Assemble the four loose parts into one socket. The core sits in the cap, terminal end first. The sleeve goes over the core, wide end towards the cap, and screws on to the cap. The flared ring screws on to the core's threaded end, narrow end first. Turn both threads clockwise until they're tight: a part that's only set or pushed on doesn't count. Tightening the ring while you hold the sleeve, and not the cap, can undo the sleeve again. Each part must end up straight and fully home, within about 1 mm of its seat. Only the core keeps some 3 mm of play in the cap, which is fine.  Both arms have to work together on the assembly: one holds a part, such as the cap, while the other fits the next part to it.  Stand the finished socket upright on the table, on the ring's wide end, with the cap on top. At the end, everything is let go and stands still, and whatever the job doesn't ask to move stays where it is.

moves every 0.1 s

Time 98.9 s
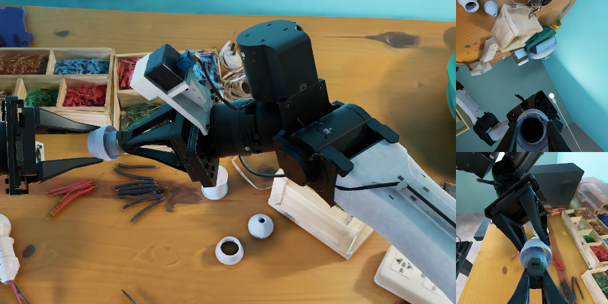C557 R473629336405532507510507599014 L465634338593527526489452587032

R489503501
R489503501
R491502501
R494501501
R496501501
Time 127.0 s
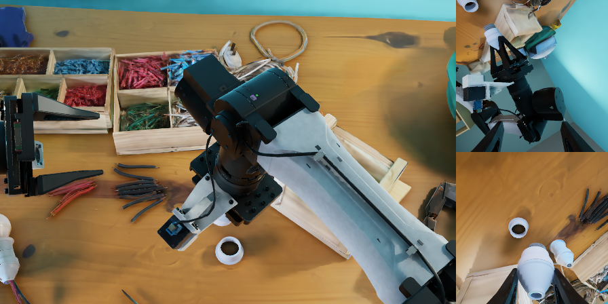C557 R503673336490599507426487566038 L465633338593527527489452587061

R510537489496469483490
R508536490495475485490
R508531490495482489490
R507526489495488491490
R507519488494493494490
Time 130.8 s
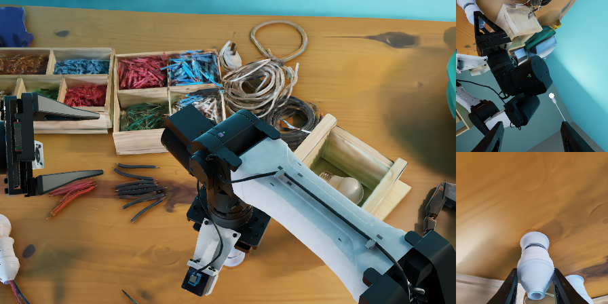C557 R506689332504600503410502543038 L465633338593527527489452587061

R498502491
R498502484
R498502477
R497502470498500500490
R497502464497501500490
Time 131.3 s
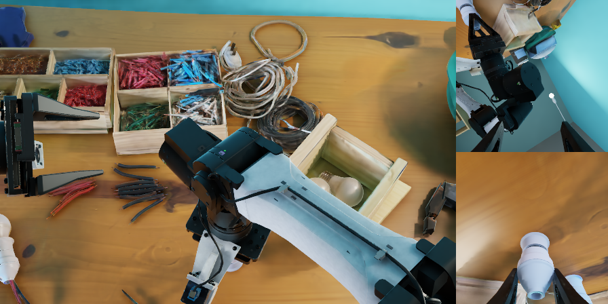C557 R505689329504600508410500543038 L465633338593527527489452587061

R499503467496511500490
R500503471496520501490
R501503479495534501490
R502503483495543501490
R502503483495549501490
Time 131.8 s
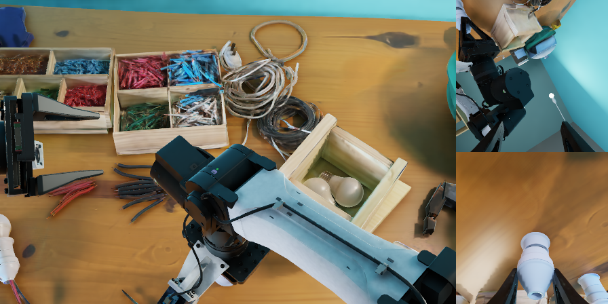C557 R504690323505600506427499569038 L465633338593527527489452587061

R501503486495552501490
R501500494498554501490
R501497499500556501490
R501497500500556501490
R501498499500556500490
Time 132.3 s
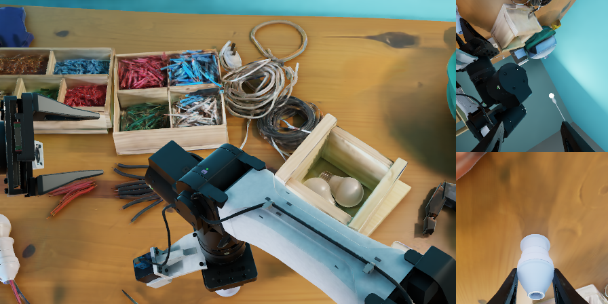C557 R503690321507600501482500598038 L465633338593527527489452587061

R501499499500556500490
R501499500500557500490
R501499500500557501490
R502499501500557501490
R502499502500557501490
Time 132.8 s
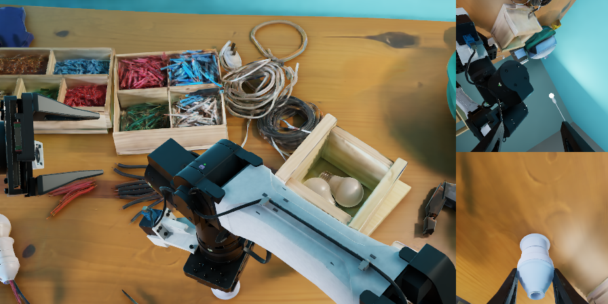C557 R503690320507600497547500588038 L465633338593527527489452587061

R501499503500557501490
R501499504500558501490
R500499504501559501490
R501500504501564501490
R501501505501568501490
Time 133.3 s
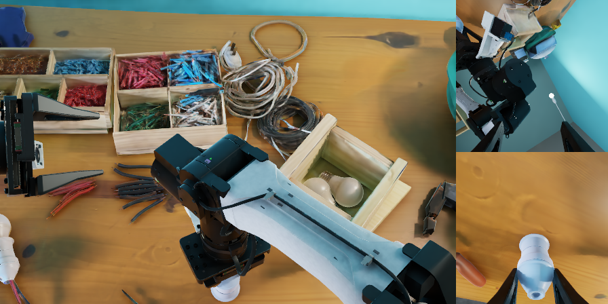C557 R503690320504600493593499537038 L465633338593527527489452587061

R501501505502573501490
R501502506502577500490
R500502506503579500490
R499503508503580500490
R499503509504579500490
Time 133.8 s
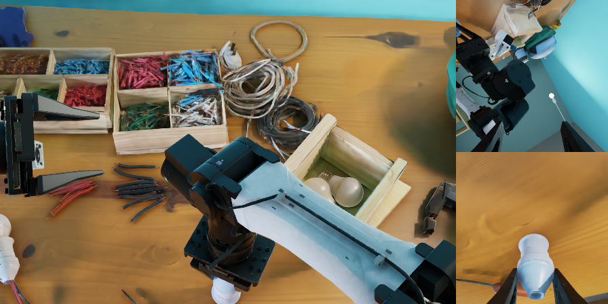C557 R504691319499599490587496451038 L465633338593527527489452587061

R499504511505578500490
R501504512505564500490
R502504514506551499490
R503504515506532499490
R504504515506520498490
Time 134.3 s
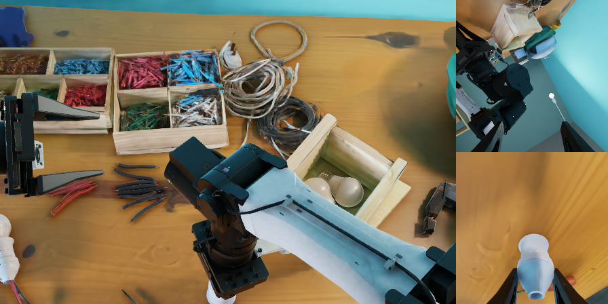C557 R503690318494599491540494409038 L465633338593527527489452587061

R506504514507511498490
R507504514507507498490
R507504514507504498490
R507504514507503497490
R507504513506502497490
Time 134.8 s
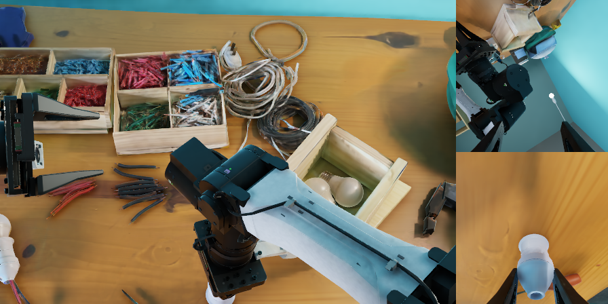C557 R503691318493599491534494406038 L465633338593527527489452587061

R508504513506502497490
R508504513506501497490
R507504513506501497490
R507504513506501497490
R508504513506501497490
R508504513506501497490
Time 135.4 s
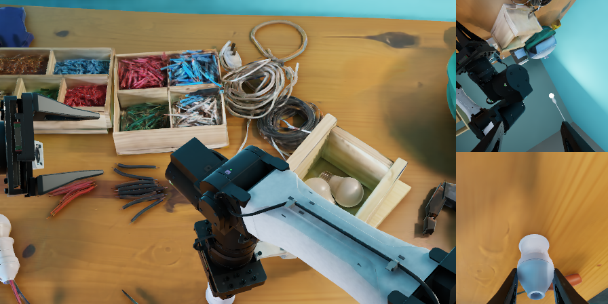C557 R503691318493599492534495406038 L465633338593527527489452587061

R508502513506501497490 L500500498504500501508
R507500513506501496490 L501499496507501502508
R508497513506501496490 L503499491516502504505
R508493513506501496490 L505494487525503507500
R506486513506501498490 L507489480539504510500
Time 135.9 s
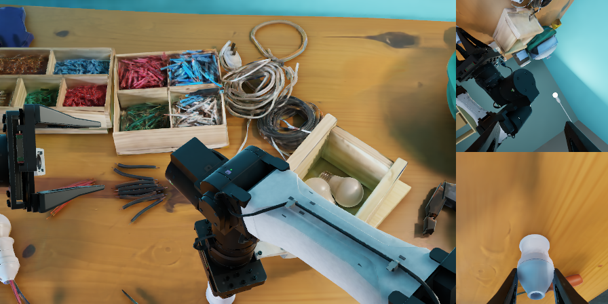C557 R503691319493599492534495406038 L465637337593527527491447584069

R504480512505500499490 L510484477550505512500
R496472507502498506490 L511483473560505515500
R490466501499496512490 L510483473567504516500
R482460493495492522490 L509482472572503517500
R474451488494489531490 L507481471575502516500
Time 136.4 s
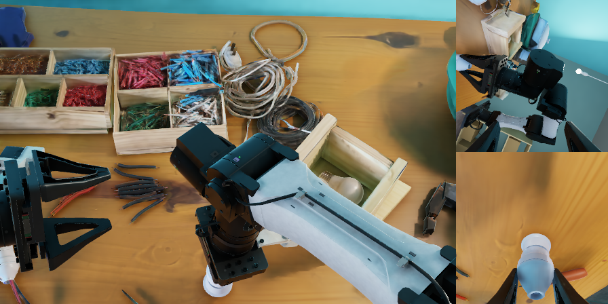C557 R501686322486599493534499406038 L470636321592518534507405531069

R465437486494484543490 L506479469577500516500
R459428482495480551490 L505478466578499515500
R458421480497476558490 L503477465575497514500
R460416477499474561490 L501477466572496512500
R469408475503472563490 L500478471563495510500
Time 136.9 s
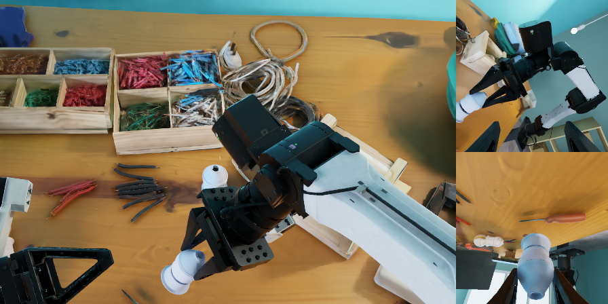C557 R491669317439577480546514412038 L472636304592501538519413454069

R476400474507471565490 L499479475555494508500
R485398473510472563490 L498480482543494505500
R492400472511473560490 L497482487534494503500
R496412472511476552490 L498485494523495502500
R499422472511479545490 L498487498516496501500
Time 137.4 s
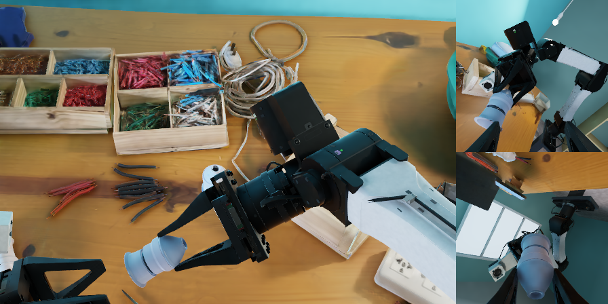C557 R486647312413536467548545424038 L472634297592490538524437426069

R499438475510483535490 L498488500511496500500
R499448479510487528490 L498490501509496500500
R498457483508490521490 L498492501507496499500
R498464485507492516490 L498492501507497499500
R497466485507493513490 L498493500506497499500
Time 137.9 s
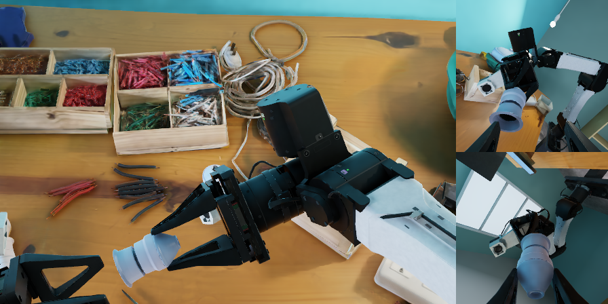C557 R484638309410517461542559430038 L472632297591488539525442422069

R498469485506493511490 L499495500504498500500
R501470485506494510490 L499498500
R503471487506494510490
R504472487506494509490
R504472487506494509490
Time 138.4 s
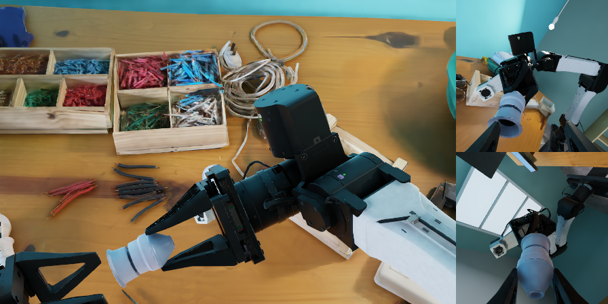C557 R483637308410516460541560431038 L471631297591485540526446420069

R504472487506494509490
R503474488506494509490
R502481491505496507490
R500490496503497504490
R499497500
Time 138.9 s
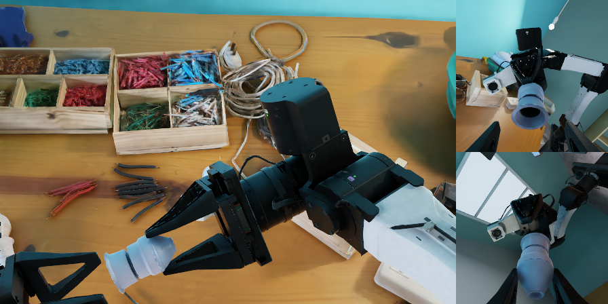C557 R483630304411511456540567437038 L471631297591485540526446420069

R499500502
R499504502
R499506502
R499506502
R499506502
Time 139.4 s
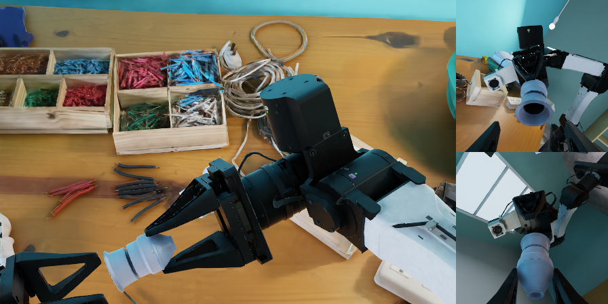C557 R483629304411511456540567437038 L471631297591486540527445421069

R499505503
R499505503
R499504503
R499504502
R499502502
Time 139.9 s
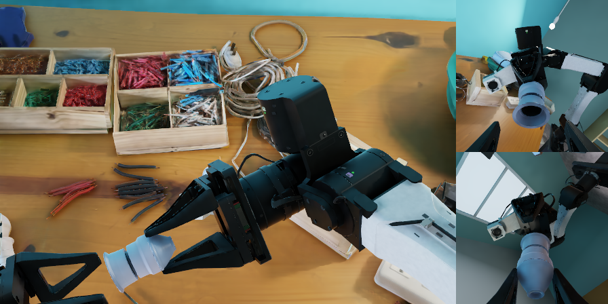C557 R483630305411511455540566437038 L471631297591486540527445421069

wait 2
L501500501
L502500502499499501500
L504499503
L506497504500498501500
L507495507
